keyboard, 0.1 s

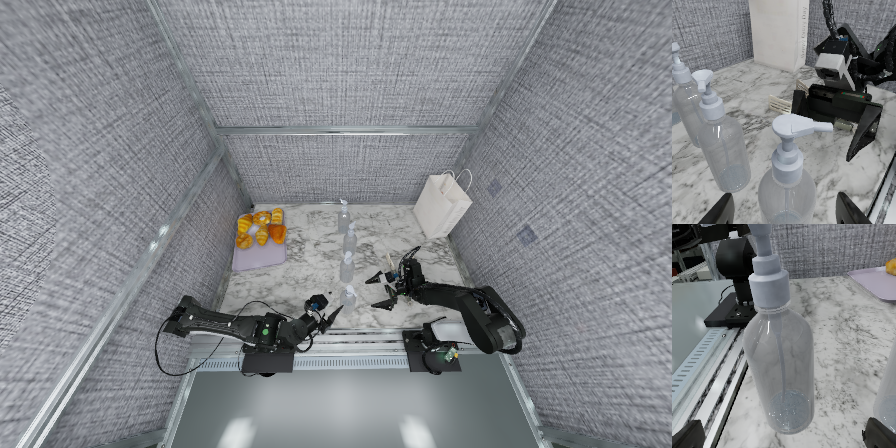R 138 785 272, -98 16 -15, -13 10 99, 92. L -5 690 211, 73 20 65, 66 2 -75, 55. Camera 905, 0 79 62, 100 0 0

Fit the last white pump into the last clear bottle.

L> r1
